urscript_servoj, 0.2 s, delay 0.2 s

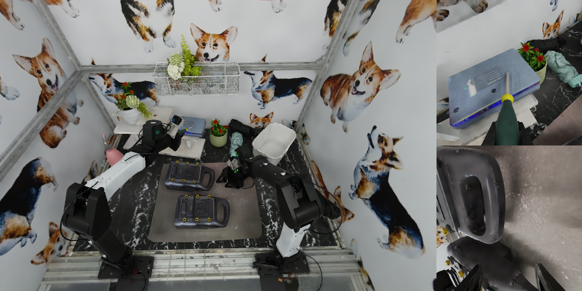R joints 19 101 65 -35 -37 32, 318 -82 80, 5 66 -75, -8 -75 -66, 52. L joints -18 99 78 -4 10 18, 490 107 247, 79 -45 -41, -57 -80 -22, 19. Camera -127 -58 880, 65 -1 -76, -2 -100 -1
servoj([0.3375, 1.7576, 1.1417, -0.6079, -0.6465, 0.5554]) # right
rq_move(111) # right
servoj([-0.3206, 1.7242, 1.3681, -0.0755, 0.1774, 0.3150]) # left
rq_move(201) # left

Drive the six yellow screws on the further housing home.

rq_move(109) # right
servoj([-0.2971, 1.8587, 1.4273, 0.1848, 0.2067, 0.1342]) # left
rq_move(255) # left
